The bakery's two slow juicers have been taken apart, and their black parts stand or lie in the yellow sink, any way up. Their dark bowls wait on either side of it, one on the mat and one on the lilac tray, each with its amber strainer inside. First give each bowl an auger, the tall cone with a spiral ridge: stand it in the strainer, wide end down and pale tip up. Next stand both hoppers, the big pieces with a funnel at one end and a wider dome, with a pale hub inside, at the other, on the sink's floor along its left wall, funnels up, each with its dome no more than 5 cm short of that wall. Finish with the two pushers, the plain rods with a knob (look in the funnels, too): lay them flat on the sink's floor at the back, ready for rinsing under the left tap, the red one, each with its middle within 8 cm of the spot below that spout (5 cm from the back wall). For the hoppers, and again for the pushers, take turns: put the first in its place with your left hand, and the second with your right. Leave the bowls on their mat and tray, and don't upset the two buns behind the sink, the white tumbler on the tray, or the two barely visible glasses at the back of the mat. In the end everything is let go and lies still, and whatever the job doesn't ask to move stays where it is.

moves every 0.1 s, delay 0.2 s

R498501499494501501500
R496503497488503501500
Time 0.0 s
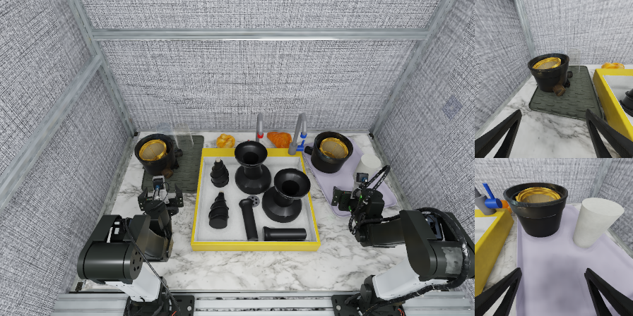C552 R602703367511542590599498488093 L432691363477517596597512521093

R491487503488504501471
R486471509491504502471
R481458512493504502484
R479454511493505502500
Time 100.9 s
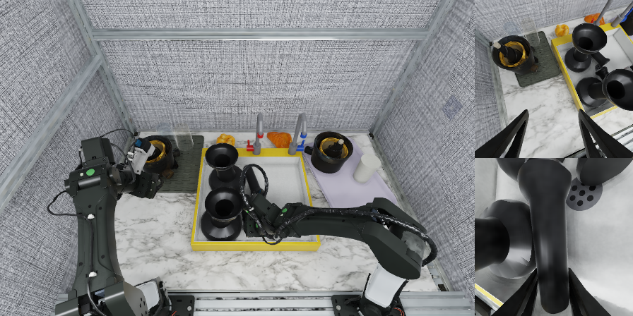C552 R510710333466588533594531515040 L436657347525576559593497464072

R501498500
hold
hold
hold
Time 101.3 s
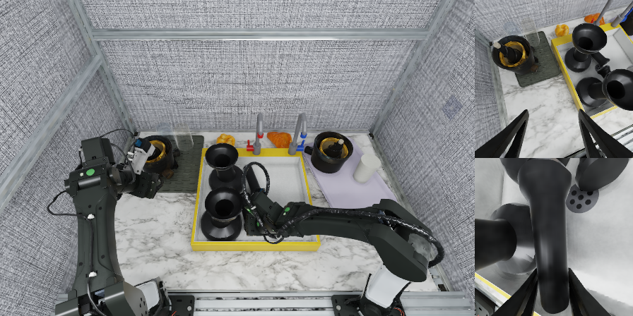C552 R510708333465587534594532515040 L436657347525576559593497464072

hold
R508493497499497497490
R516486494498494494490
R521474497498492492490
R522466500499490493490
R521463513501490493490
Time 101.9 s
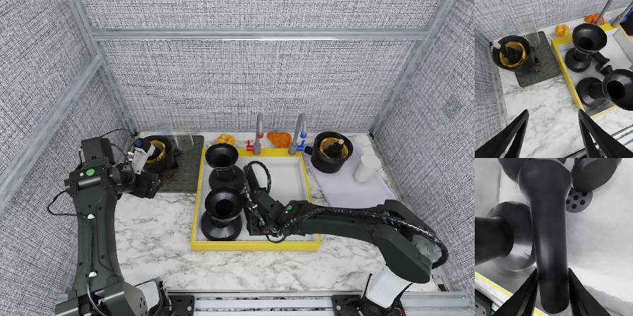C552 R513706332468589533594528517040 L436657347525576560593498464072

R522464522502491492490
R519477530502493492490
R516489532501495492490
R513502531500496491490
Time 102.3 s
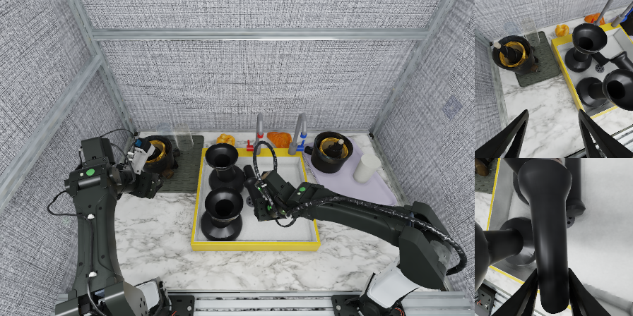C552 R519691340469588536594523524040 L436657347525576560593498464072

R514515532497496490490
R515522533496495489490
R517522532496496489490
R517526529495494490490
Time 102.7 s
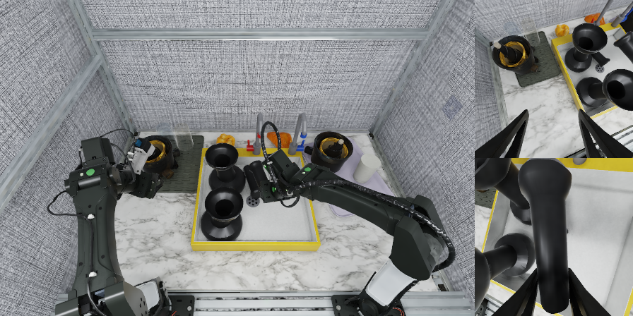C552 R524687353475588540595516525040 L436657347525576560593498464072

R518530526494493491490
R517532521494493492490
R515534520494491493490
R510532519495489494490
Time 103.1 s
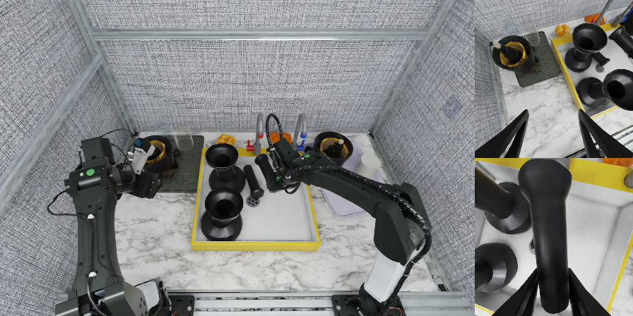C552 R532691365483591538596507527040 L436657347525576560593498464072

R505527516496490496490
R498522517498490498490
R492517516500490500490
R488513518502491502490
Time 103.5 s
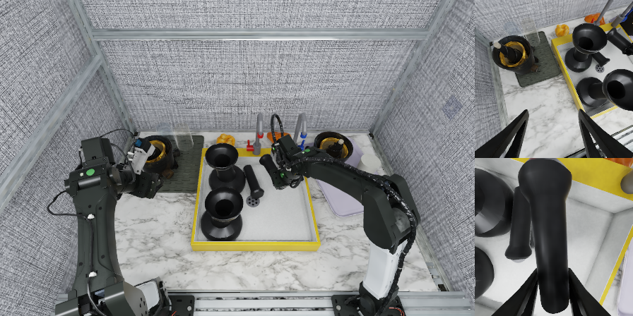C552 R538698371487593535595501532040 L436657347525576560593498464072

R489513516502492503490
R491513511501494502490
R492515508500496502490
R491517506499496502490
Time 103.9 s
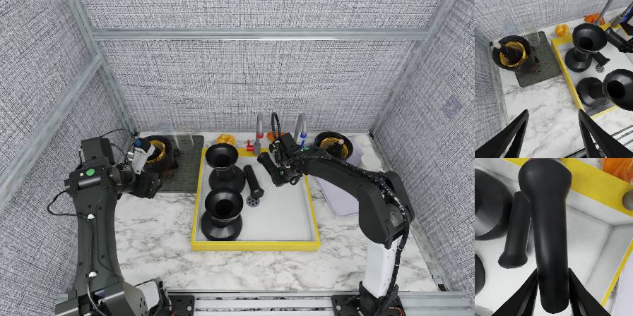C552 R538699376486592537592499539040 L436657347525576560593498464072

R492519505498497502490
R493521505498497501490
R494521505498497501490
R494519504498497502490
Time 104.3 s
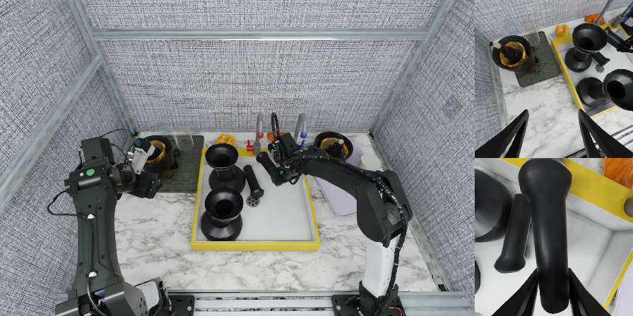C552 R537701378485591538591498541040 L436657347525576560593498464072

R494516503498498502490
R494515501498498502490
R494515500497499502490
R494515499497499502490
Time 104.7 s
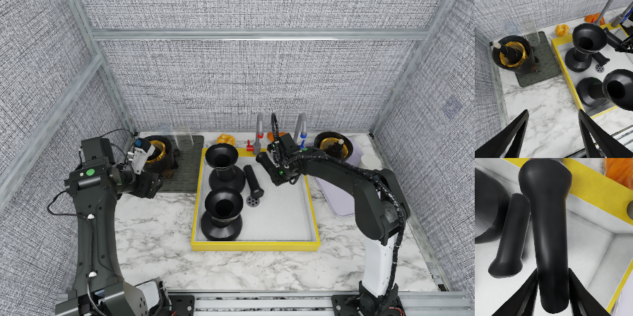C552 R537702379485591538590497543040 L436657347525576560593498464072

R494515499496499502490
R495513498497499502490
R496508499
R498502500
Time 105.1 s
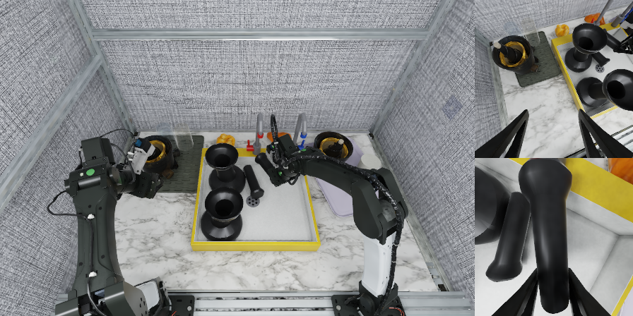C552 R536705379484592537590498544040 L436657347525576560593498464072

hold
hold
R501501498
R501502498
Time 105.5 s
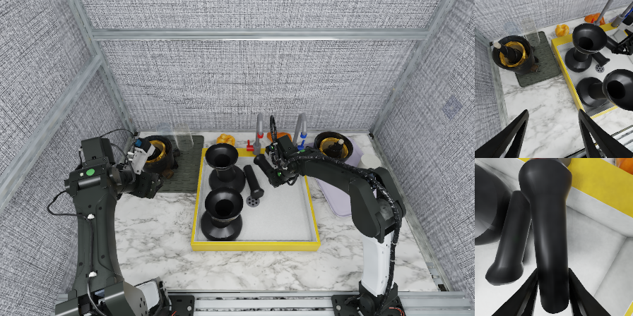C552 R535705379482592536590500544040 L436657347525576560593498464072

R502502498
R502501498
R501501498
hold
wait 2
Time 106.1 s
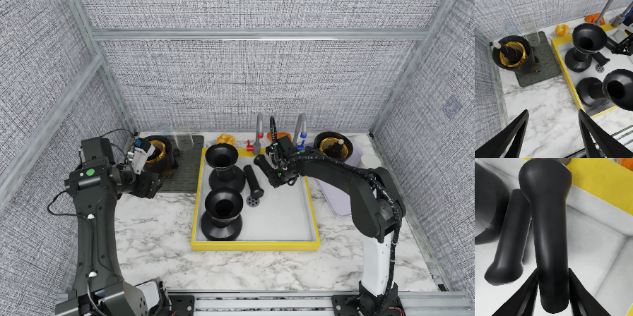C552 R535706379482592536590500544040 L436657347525576560593498464072

R500502503503500501490
R499504506506500502490
R500510504506500502490
R501512503505500502490
R500509504505501501490
R500506505504500501490
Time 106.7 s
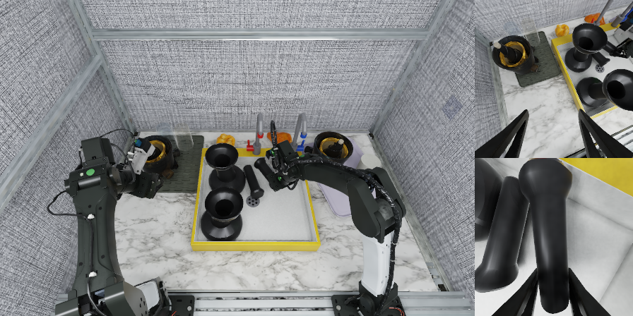C552 R536711377482592536590500544040 L436657347525576560593498464072

R499504507504500501490
R499504506
R500505504502501500490
R501507503501500499490
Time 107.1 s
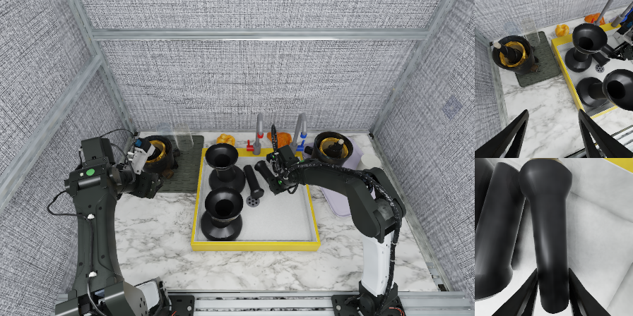C552 R536714377481591537590500544040 L436657347525576560593498464072

R501505502
R501505502
R501505502500500499534
R501504502500500499534
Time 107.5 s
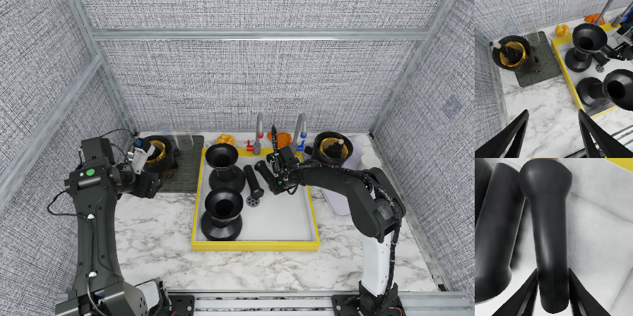C552 R536715377481590538590500544040 L436657347525576560593498464072

R501504502500500499530
R502504501
R502503501
R501502501
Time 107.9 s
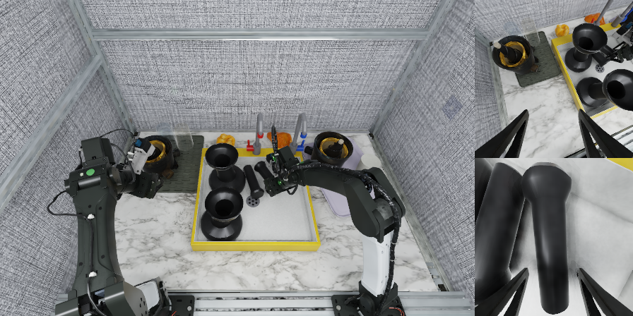C552 R536715378481590538590500544072 L436657347525576560593498464072

hold
R502494496499500499500
R505489491498500498500
R508480485497500498500
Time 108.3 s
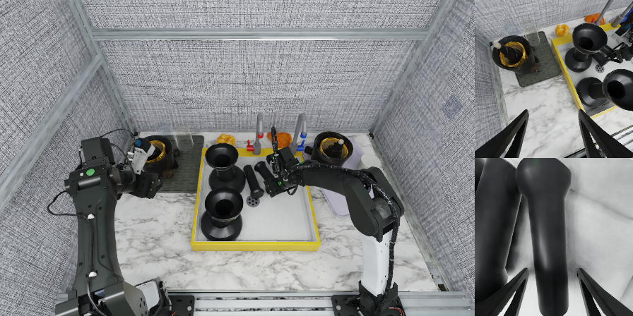C552 R537716378481591538590500544072 L436657347525576560593498464072

R510470480497500498500
R513456475497500498500
R515448472497500498500
R512442479496501497500
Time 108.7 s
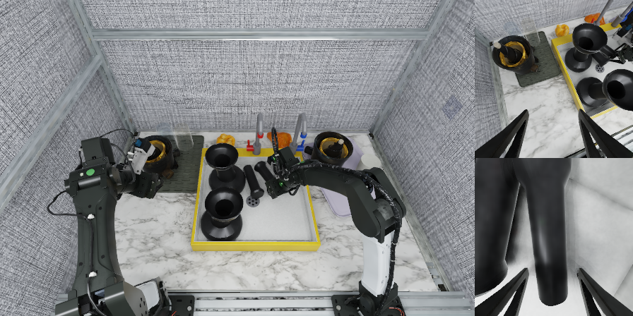C552 R538714375483592534590500544072 L436657347525576560593498464072

R509440487494502496500
R504441497498501499500
R503446498502500501500
R507468487
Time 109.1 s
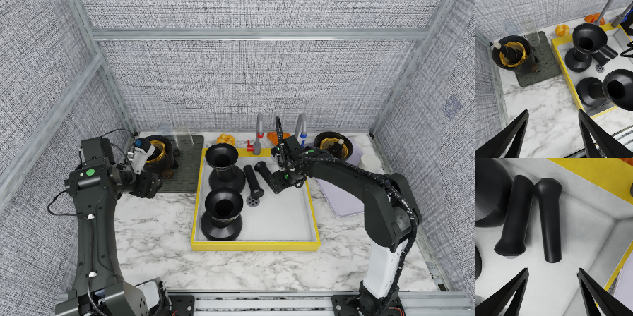C552 R540697373484593534590499544072 L436657347525576560593498464072

R508478482500500500500
R507480483502500501500
R506483483503500502500
R505486484503500502500
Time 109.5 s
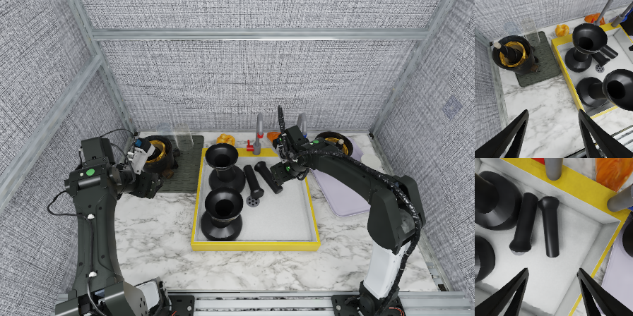C552 R540689372484592535590499543072 L436657347525576560593498464072

R503486487504499502500
R501486491504499502500
R499486494504499502500
R499486496503500502500
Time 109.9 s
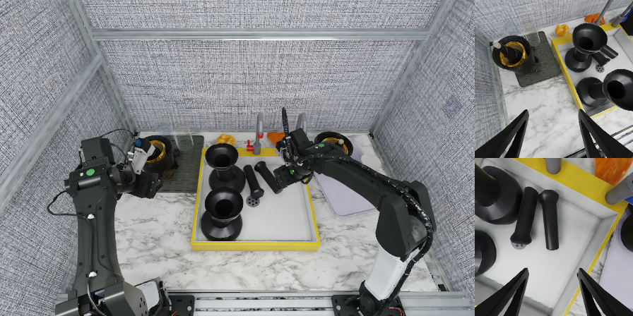C552 R542689368484592535590499543072 L436657347525576560593498464072

R499488497503500502500
R499488496503500502500
R499488496503500502500
R499489497
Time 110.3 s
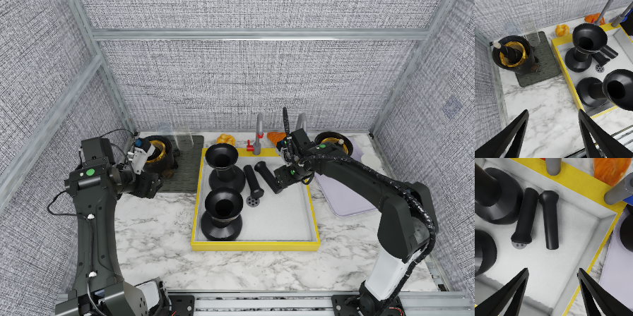C552 R543688368483592536590499543072 L436657347525576560593498464072

R499493498
R499498499
R499502499
R499502499
